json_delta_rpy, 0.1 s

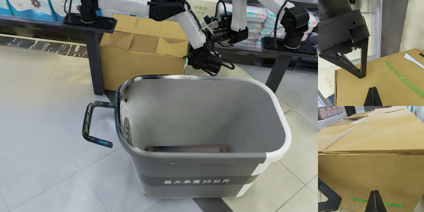R 215 -37 228, -24 95 -21, 97 21 -16, 0. L 156 -46 226, 92 8 -38, -38 3 -93, 0. Camera -1044 0 1203, 64 6 -76, 14 -99 4

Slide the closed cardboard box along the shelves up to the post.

{"right": {"position": {"x": 0.4, "y": -0.2, "z": 0.1}, "rotation": {"roll": 0.0, "pitch": -0.2, "yaw": -0.1}}}
